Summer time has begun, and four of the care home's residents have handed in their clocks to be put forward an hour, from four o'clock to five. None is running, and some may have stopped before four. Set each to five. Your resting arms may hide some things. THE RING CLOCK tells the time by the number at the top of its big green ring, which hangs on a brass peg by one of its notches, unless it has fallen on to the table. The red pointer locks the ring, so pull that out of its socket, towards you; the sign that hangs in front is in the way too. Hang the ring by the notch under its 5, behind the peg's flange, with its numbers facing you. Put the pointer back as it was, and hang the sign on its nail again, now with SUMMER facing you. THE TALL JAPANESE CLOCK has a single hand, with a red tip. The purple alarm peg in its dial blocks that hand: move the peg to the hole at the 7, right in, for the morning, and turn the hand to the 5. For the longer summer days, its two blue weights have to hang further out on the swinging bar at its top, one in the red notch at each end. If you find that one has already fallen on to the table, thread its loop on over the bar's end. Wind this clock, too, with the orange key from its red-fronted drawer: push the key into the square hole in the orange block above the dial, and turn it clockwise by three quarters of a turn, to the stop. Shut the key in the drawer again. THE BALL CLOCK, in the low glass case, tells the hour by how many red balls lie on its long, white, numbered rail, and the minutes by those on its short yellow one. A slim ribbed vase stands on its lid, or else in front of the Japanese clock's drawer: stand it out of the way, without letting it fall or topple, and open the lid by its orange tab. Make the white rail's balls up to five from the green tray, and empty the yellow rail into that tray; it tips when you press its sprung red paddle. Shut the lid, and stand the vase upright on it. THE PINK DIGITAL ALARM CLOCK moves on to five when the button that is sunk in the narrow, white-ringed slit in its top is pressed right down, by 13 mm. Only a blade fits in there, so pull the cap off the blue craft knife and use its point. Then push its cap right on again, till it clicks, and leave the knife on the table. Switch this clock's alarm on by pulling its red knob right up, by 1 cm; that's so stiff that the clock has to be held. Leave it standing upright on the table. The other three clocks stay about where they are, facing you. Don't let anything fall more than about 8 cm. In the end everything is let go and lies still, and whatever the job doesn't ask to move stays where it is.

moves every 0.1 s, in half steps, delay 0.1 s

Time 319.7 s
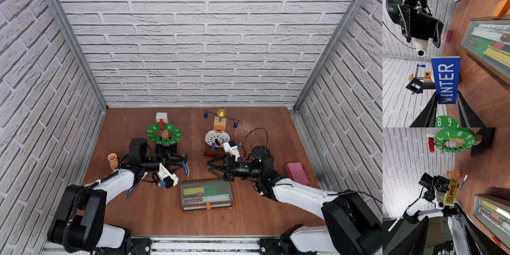C552 R517673336401510511510599503060 L495683347595524520482594472033

R504480462491474521500 L543430478536530470500
R504482472496482515500 L526440483529522479500
R499486482500488510500 L521444483525518481500
R494494485499492504500 L519450482522516485500
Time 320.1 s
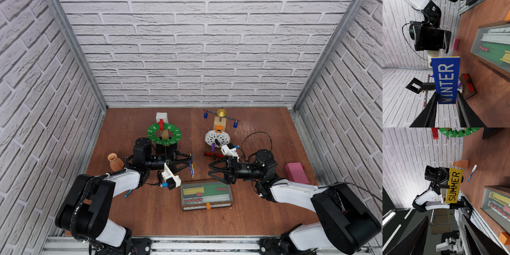C552 R517670333400502502502600500060 L500678346598512513490598485033

R491500488498494503500 L522456482520516485500
R490502490497494500500 L519462482518514486500
R487502490 L518462484517514488500
R487500494 L517462485517514488500
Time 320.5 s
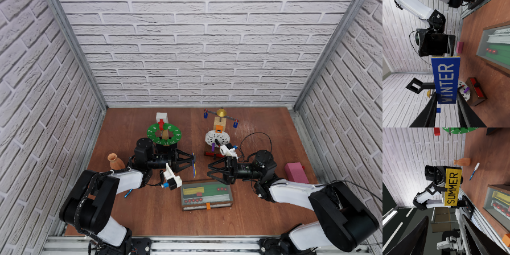C552 R515670332400501500501600499060 L503675345600507507494599492033

R487500497 L515464484514512488500
R492500501 L511464489513510490500
R495498503 L507464491512506491500
R498496503 L503468492509504495500
